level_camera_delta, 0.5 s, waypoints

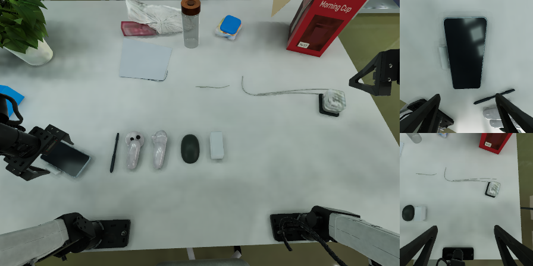R 354 242 222, -1 86 51, 100 -2 5, 94. L -418 478 133, 2 100 2, 44 -2 90, 93. Camera 559, 1 91 41, 100 -1 0

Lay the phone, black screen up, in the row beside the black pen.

R500500500500500500500 L500566498499499501501
